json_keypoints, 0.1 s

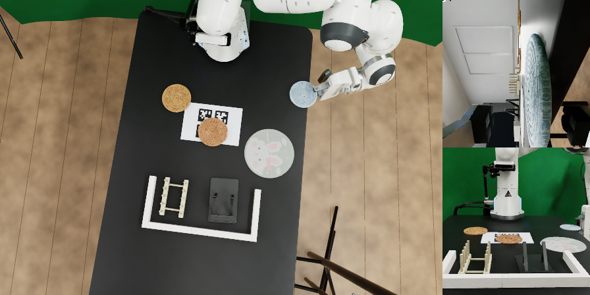R 149 345 9, 32 -95 -2, -1 2 -100, 50. Camera 582 24 1242, -17 -1 -99, -5 100 0
{"arm": {"points": [110.4, 458.7, 11.9, 148.9, 344.2, 44.0, 148.5, 345.8, -26.0]}}

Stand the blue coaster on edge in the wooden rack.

{"arm": {"points": [111.2, 459.7, 7.1, 149.8, 345.5, 40.3, 149.5, 346.6, -30.0]}}
